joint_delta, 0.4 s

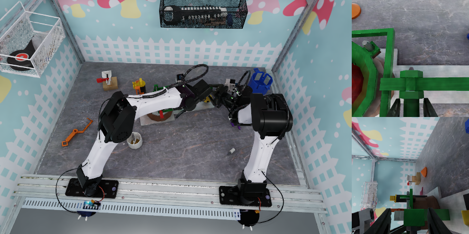R joints 2 115 46 63 -51 80, 449 -157 124, 60 80 -7, 3 -11 -99, 42. L joints -53 128 109 -50 -40 -60, 393 -32 109, 67 17 -72, 26 -97 1, 27. Camera -198 -32 845, 56 2 -83, 5 -100 1

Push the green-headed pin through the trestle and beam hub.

R498500500500498500501 L493497503484501497501
